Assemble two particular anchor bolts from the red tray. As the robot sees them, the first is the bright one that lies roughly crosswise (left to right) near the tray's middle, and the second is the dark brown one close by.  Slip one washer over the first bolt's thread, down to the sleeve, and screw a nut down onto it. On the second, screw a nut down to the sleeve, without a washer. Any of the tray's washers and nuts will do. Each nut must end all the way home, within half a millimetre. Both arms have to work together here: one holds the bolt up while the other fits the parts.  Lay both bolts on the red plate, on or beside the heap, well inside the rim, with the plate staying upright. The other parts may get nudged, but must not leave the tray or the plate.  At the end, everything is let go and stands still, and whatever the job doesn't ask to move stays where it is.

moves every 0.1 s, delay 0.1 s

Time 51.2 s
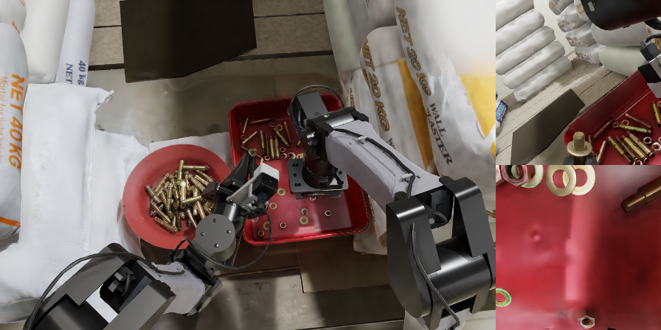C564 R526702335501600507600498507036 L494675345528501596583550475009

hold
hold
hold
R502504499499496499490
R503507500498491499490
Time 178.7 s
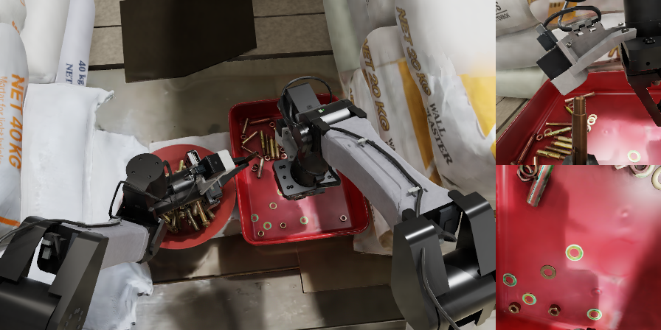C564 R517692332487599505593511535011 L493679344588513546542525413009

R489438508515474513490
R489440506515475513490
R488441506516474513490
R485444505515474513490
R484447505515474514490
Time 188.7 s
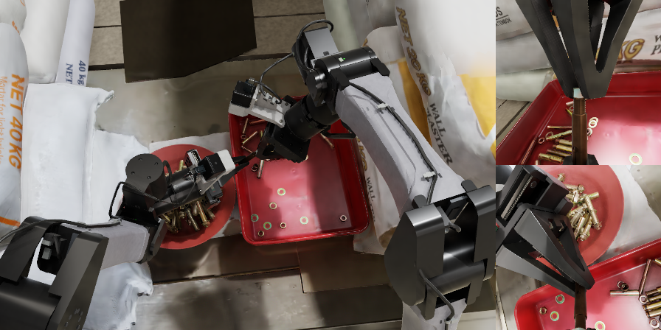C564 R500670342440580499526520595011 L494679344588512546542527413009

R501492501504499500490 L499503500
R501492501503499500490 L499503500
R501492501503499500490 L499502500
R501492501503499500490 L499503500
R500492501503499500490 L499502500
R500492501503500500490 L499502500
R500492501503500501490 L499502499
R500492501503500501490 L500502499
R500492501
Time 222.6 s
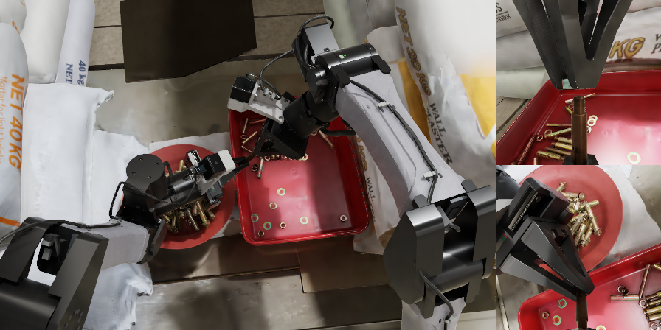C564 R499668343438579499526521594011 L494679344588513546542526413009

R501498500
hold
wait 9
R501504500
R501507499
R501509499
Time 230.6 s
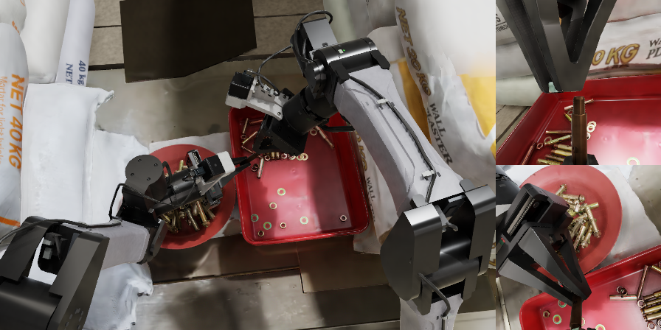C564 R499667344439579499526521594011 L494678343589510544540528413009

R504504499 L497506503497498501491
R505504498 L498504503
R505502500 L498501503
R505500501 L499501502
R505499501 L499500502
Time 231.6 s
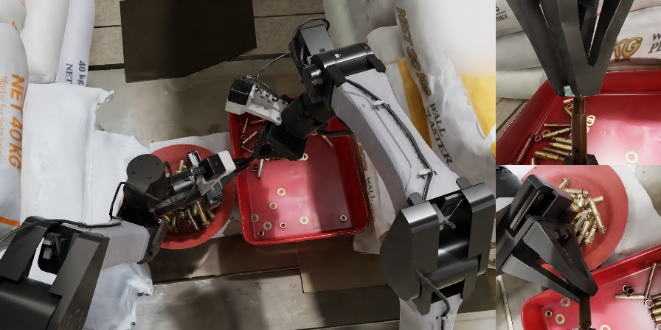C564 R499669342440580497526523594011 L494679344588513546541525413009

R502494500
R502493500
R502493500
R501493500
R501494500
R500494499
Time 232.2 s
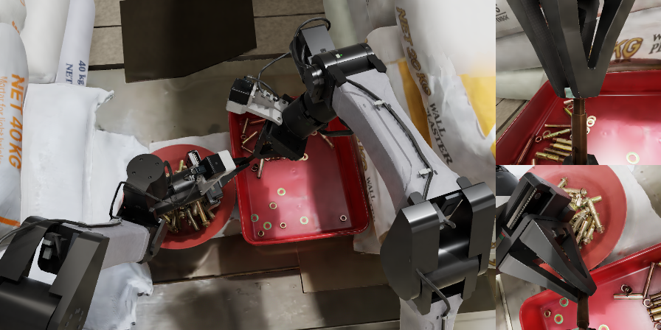C564 R499670343440580497526523594011 L494679344588513546541526413009

R500494499
R500496499
hold
hold
hold
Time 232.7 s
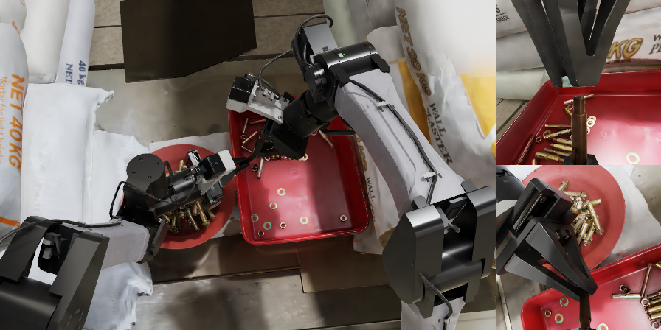C564 R499668342439579498526522594011 L494679344588513546541526413009

hold
R501503500
R503505501
R502505501
R501503501
R499502501
R499502501
R499501501
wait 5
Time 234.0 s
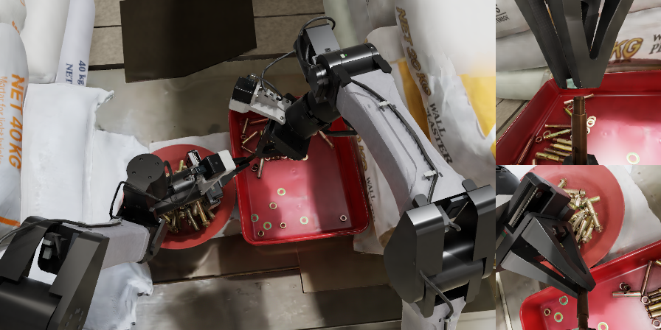C564 R500669343439579498526522594011 L494679344588513546541526413009

hold
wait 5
R500503500
R499505500499500500490
R499506500498500499490
R500508500
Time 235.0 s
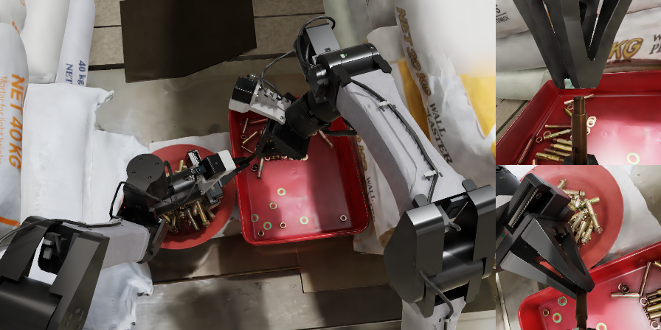C564 R500669343439579499526522594011 L494679344588513546541526413009

R500510500497500499490
R500511500496500499490
R500513500496500499490
R499514500496500499490
R500514500496500499490
R500514500496500499490
R500514500496500499490
R500514500496500499490
R498514500496500499490
R497513499496500499490
R496508499
R496505499
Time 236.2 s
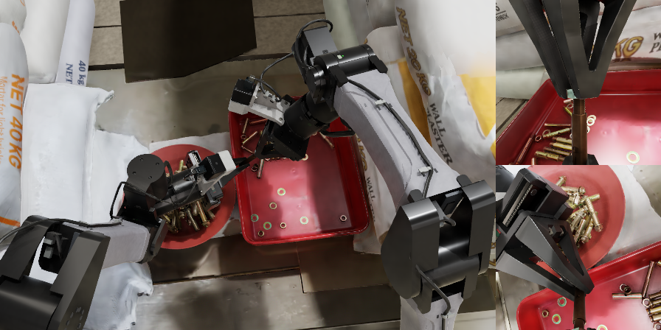C564 R500671343439579497526524594011 L494680344588513546542525413009

R498505499
R498505500
R499505500
R500505500
R500505500
R500505500
R500504500
R500504499
R500504499 L500498499
R500503499 L500497499
R500503499 L500497500
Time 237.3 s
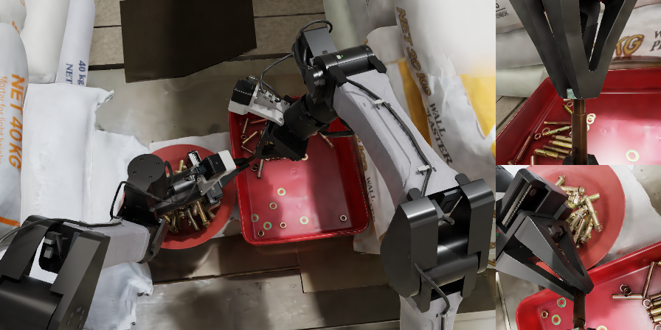C564 R500671343439579497526524593011 L494680344588514546542525413009

R500502499 L500497500
R500502499 L501497499
L501496499
L501496500
L500497500
L500496500
L500497500
L500497500
L500497500
L500497500
L501497500
L501497500
L501497500
L500497500
L500497500
L500498500
L500498500
L501498500
R500500500505494500490 L501498500
R499500500510487500490 L500498500
R499500500521472501490 L500498500
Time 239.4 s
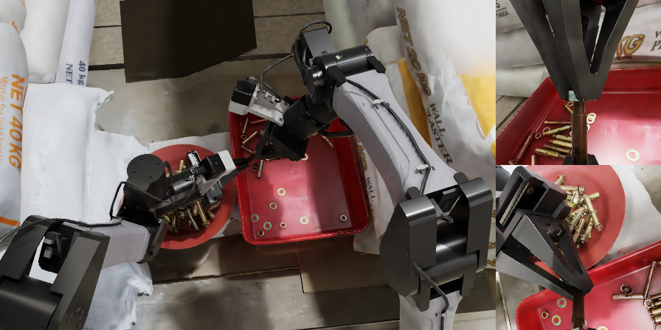C564 R500672343439579496526525593011 L494680344588514546542525413009

R500500500531459502490 L500498500
R501500501538450502490
R501500501541446503490
R501500501543444503490
R501500501544442503490
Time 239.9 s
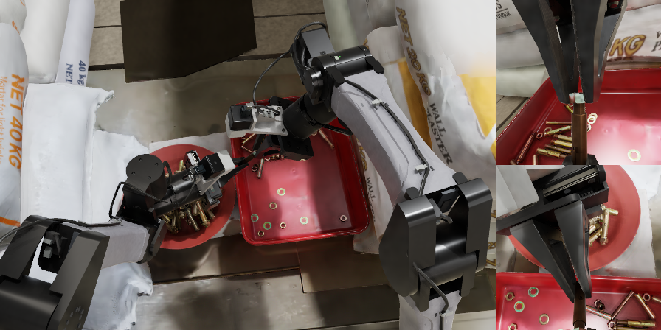C564 R498672344437578494478490597011 L493680345588513546542525413009

R502500501519475501490
R502500501495508499490 L501499499
R502500501475534497490 L501499499
R502500500464549496490
R502500501458557495490 L502499499
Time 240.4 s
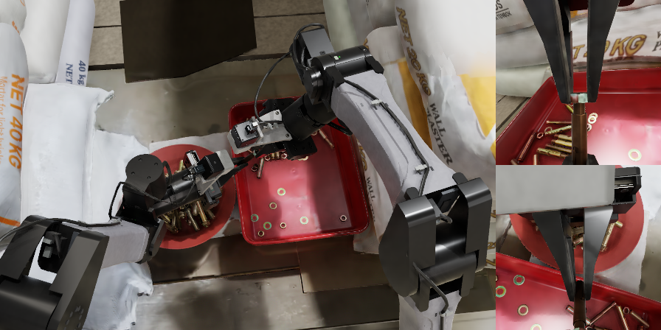C564 R498671345437577494468481593011 L493680345587513547543525413009

R502500501454561495490 L502499499
R502500500453563495490
R502500501452565495490
R502500501452565495490
R502500501452565495490
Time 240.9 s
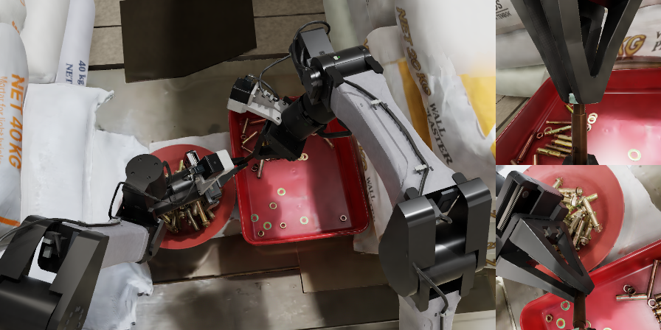C564 R499672343439579496531528591011 L493680345588513546542525413009

R502500501452565495490
R502500501452565495490
R502500501452565495490
R502500501452565495490
R502500501452565495490
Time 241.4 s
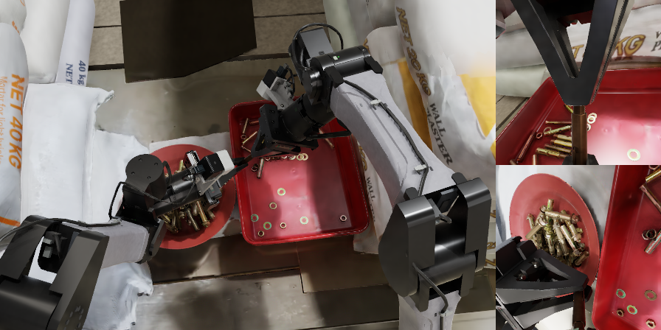C564 R498671341443582496582557509011 L493680344588513546542525413009

R501500501452565495490
R501500501452565496490
R501500501452565496490
R501500501452565496490
R501500501452565495490
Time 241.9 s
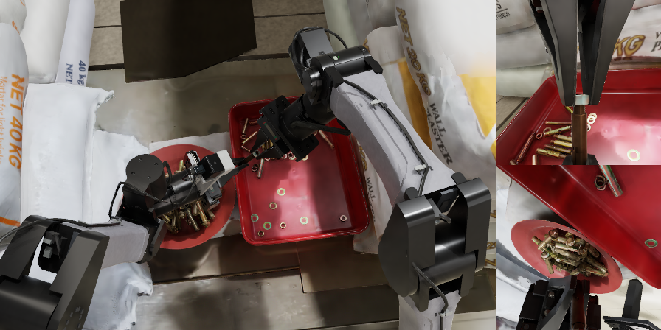C564 R497670341445583492557531424011 L493680344588513546542525413009

R501500501465548497490
R501500501478530498490
R501500501489516499490
R501500501494509499490
R501500501497505499490
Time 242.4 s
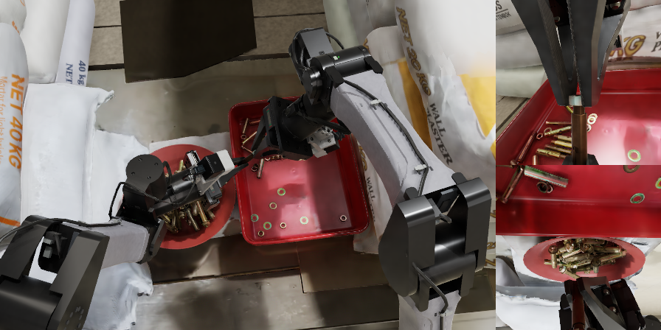C564 R496670341444582490518499402011 L493680344588513546542525413009

R501500501498503500490
hold
hold
hold
R504496501
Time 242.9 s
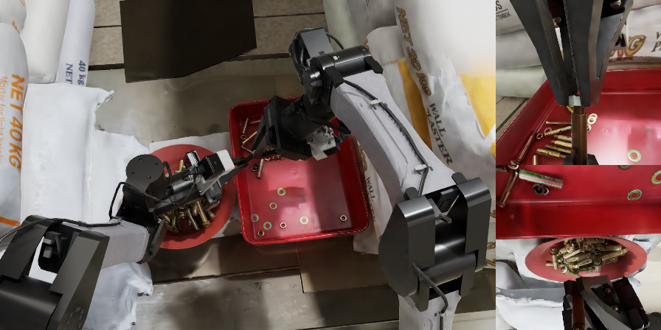C564 R496670342444582489513496401011 L493680344588513546542525413009

R506493501
R508490501
R509488500
R507489500
R505490500 L498501500
R504491500494508499490 L497503500
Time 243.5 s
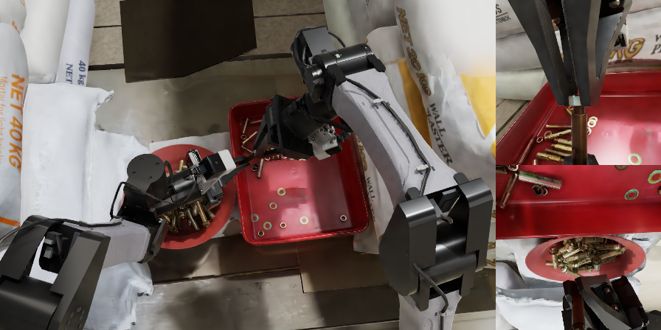C564 R496669341444582489512495401011 L494679344588512546542526413009

R504491500488517499490 L497503500
R504491500489516499490 L497503500
R504492500492511499490 L498503500
R504492500496506500490 L498503500
R504492500498504500490 L498503500
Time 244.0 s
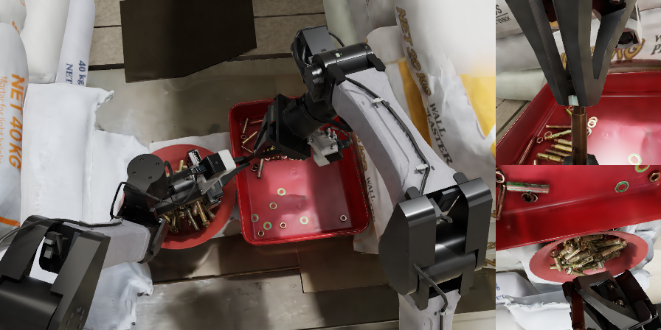C564 R496669342444582488500486401011 L494679344588512546542526413009

R504492500 L498503500
R504492500 L498503500
R504492500 L498503500
R504493500 L498503500
R504494501 L498505500
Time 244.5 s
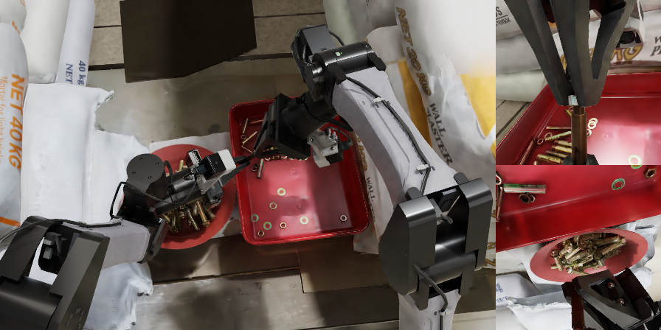C564 R496668342444582488498484401011 L494678344588512546542526413009

R503495501 L498506500
R503496501 L498506501
R503497502 L498506501
R503497502 L498507500
R502497502 L499507500
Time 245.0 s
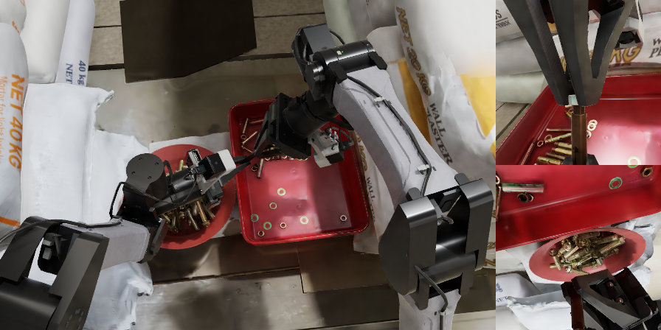C564 R497667341444582487497483401011 L494678344588511545541527413009

R502497502 L499506500
R502497502 L499506500
R502498502 L499506500
R501498502 L499506500
R501498502 L498506500
R501498502 L499506500
R501498502 L499506500
R501498502 L499506500
R501498502 L499506500
R501498502 L499506500
R501498502 L499505500
R499500502 L499505500
R497503501 L499505500
R496504501 L499505500
R496505501 L499505500
R496504500 L499505500
R496505500 L499505500
R496504500 L499505500
R496505500 L499505499
R497504500 L499505500
R497503500 L499504499
R497501499
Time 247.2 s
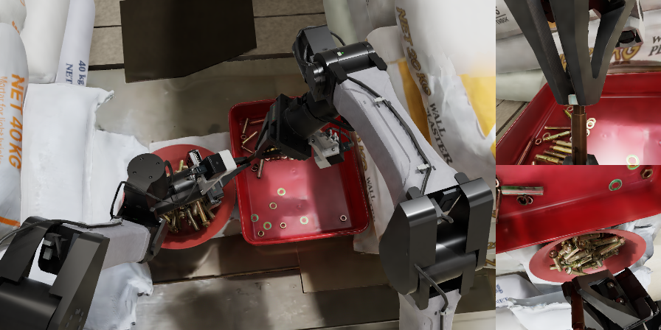C564 R497668341444582487497483402011 L494679344588512545541526413009

R497500499
R497499498
R497498498
R497498498
R498498498
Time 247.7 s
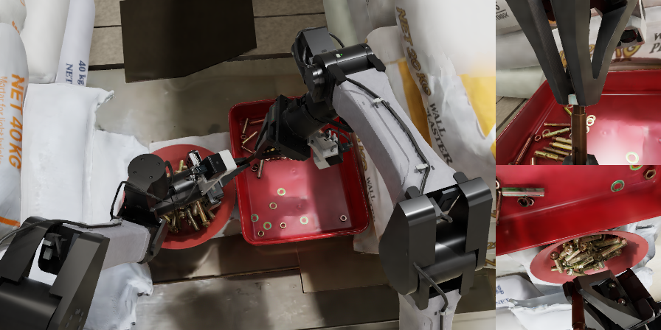C564 R496669342444582488497483402011 L494680344588513546542525413009

R498498499 L501498500
R499498498 L501498500
R499498498 L501498500
R499498499
R499499499
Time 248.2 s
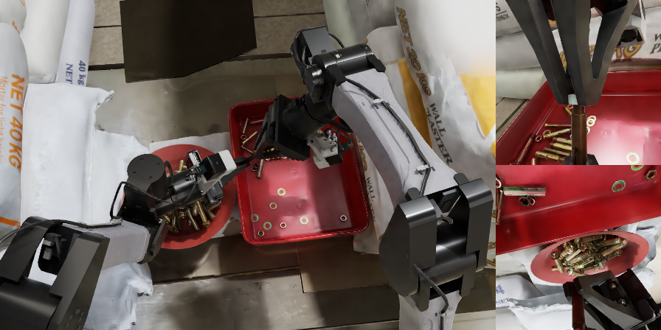C564 R496669342444582488497484401011 L494679344588513546542525413009

hold
hold
hold
hold
hold
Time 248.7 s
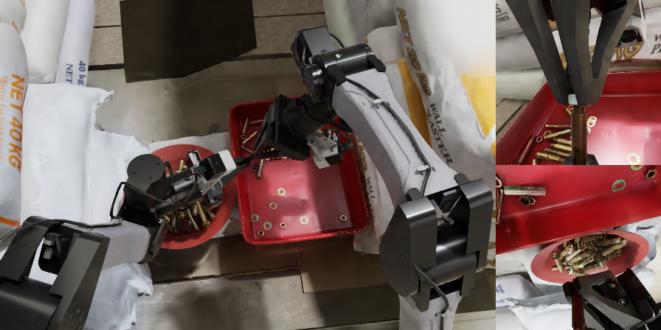C564 R496669342444582488497484401011 L494679344588513546542526413009

R499500500500499500530
R500501501500499500530
R500501501514481502522
R500501500528462503500 L500497501
R500501500539446503500 L500496501
R500502499544438504500 L500496501
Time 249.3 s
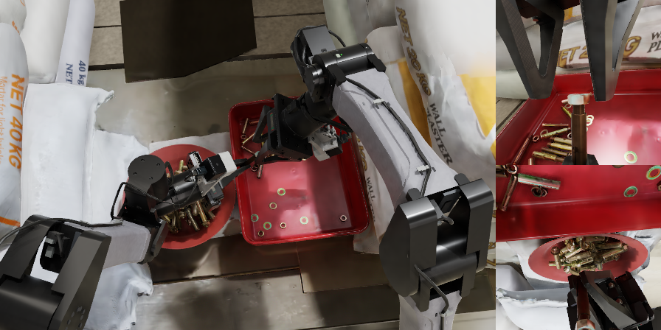C564 R496669342445583490515498401040 L494680344588513545541525412009

R500502499547434504500 L500496501
R500501499549432504500 L500496501
R499502499549431504500 L500496501
R499502499550431504500 L500496501
R499501499550431504500 L500497501
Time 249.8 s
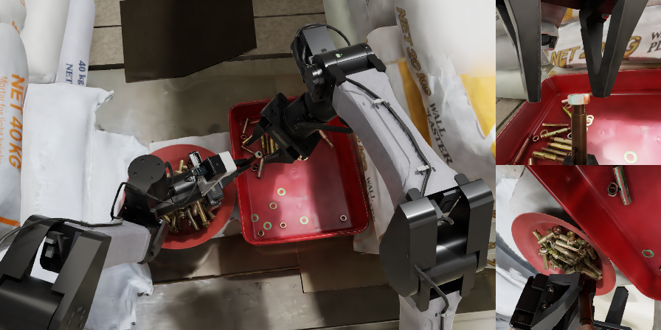C564 R498669341445583494570542443040 L494680344588513545541525412009

R500501499550430504500 L500497501
R500501498550430504500 L500497501
R500502498550430504500 L500497501
R499501498550430504500 L500497501
R500501498550429504500 L500497501
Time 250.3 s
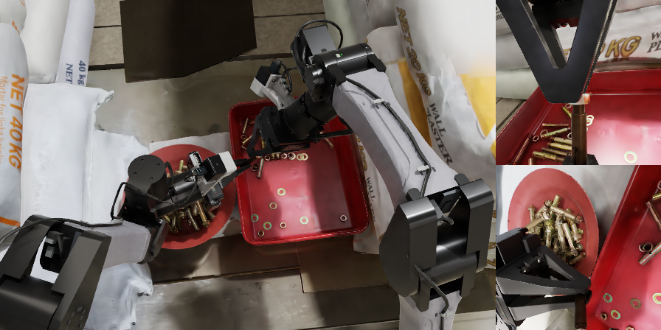C564 R499671342442582498571552547040 L494680344588513545541525412009

R500501498550429504500 L500497501
R500501498551429504500 L500497500
R499502497550430504500 L500497500
R500502497550430504500 L500497500
R500502497550430504500 L500497500
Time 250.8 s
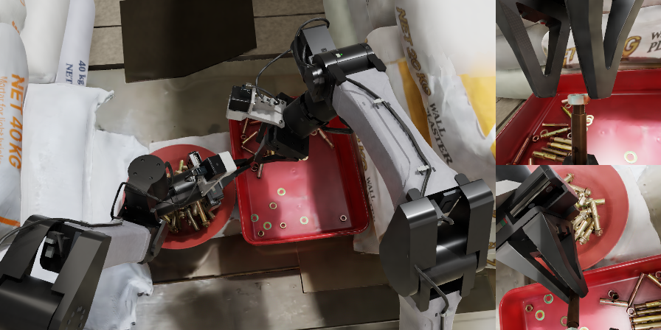C564 R499671344439579497511512599040 L494680344588513545541525412009

R500502497550430504500 L500497500
R500502497536449503500 L500498500
R500502497522467502500
R500502497511482501500
R500502497505490501500
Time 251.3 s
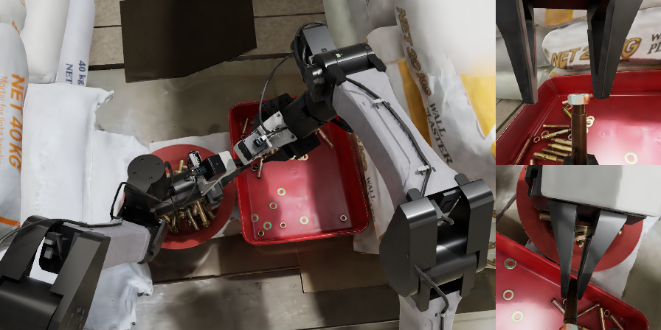C564 R498670346438578493445463575040 L494679344588513545541525412009

R500502497502494500500
R500502497501496500500
R500502497
R500502497
R500502497
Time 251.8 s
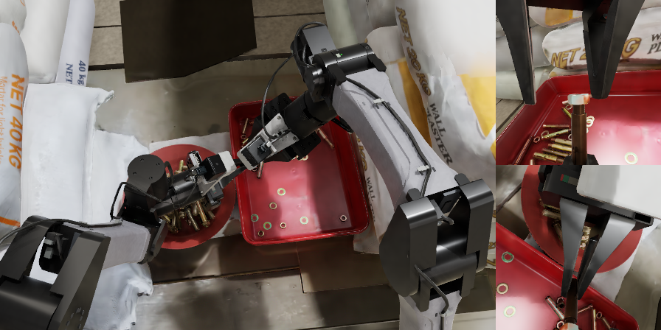C564 R498670346438578493441459569040 L494679344588513545541525412009

R500502497
R500502497
R500502497
R500502498
R501502498
R501502498
R500502497
R500502498
R500502498
R500502499
R500502499
hold
